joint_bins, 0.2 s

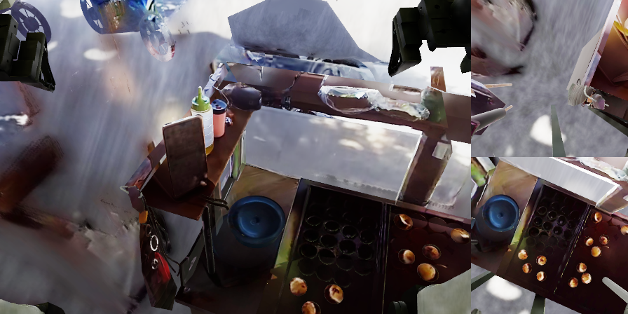R joints -13 77 99 -85 -5 -11, 269 -273 304, 46 1 -89, 1 -100 0, 92. L joints 12 76 98 -85 6 12, 269 269 304, 47 0 -88, -2 -100 -1, 92. Camera -130 -11 542, 72 -1 -70, -4 -100 -3

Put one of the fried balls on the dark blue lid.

126 129 120 132 130 127 241 128 128 128 128 128 128 255
